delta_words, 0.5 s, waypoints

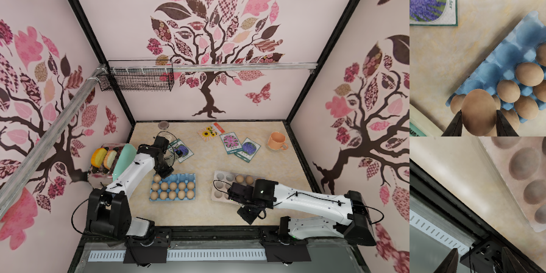R 179 764 200, 0 100 0, 71 0 70, 49. L -203 764 405, 4 98 22, 68 13 -72, 38. Camera 888, -1 77 64, 100 1 0

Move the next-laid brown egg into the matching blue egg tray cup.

R away 1 tipaway 0 close 1 L left 17 down 8 away 3 ccw 3 close 5
